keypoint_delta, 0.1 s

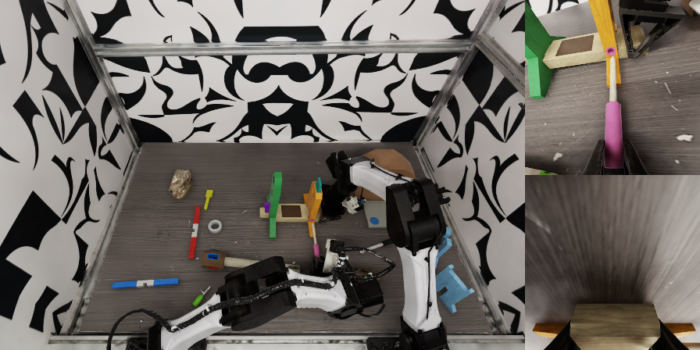R 194 866 541, -32 95 -1, 4 0 -100, 60. L 166 857 369, -15 49 86, 97 25 2, 15. Camera 882, 0 78 63, 100 0 0

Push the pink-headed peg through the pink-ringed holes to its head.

R497497500505500487504500513 L500500500485497500514504500
